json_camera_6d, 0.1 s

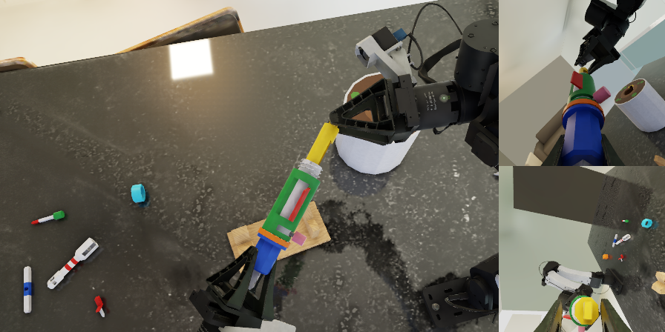R 117 -59 563, -98 15 15, 17 16 97, 36. L 15 122 554, 48 -88 6, 75 44 49, 30. Camera 844, -8 -38 -92
{"right": {"position": [0.117, -0.059, 0.563], "rotation": [-0.120, -0.977, 0.178, 0.173, 0.156, 0.972], "gripper": 0.036}, "left": {"position": [0.015, 0.122, 0.554], "rotation": [0.459, 0.193, -0.867, 0.749, 0.440, 0.495], "gripper": 0.030}}

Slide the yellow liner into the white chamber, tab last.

{"right": {"position": [0.118, -0.059, 0.563], "rotation": [-0.119, -0.977, 0.179, 0.174, 0.157, 0.972], "gripper": 0.036}, "left": {"position": [0.015, 0.122, 0.554], "rotation": [0.458, 0.194, -0.867, 0.749, 0.440, 0.494], "gripper": 0.000}}
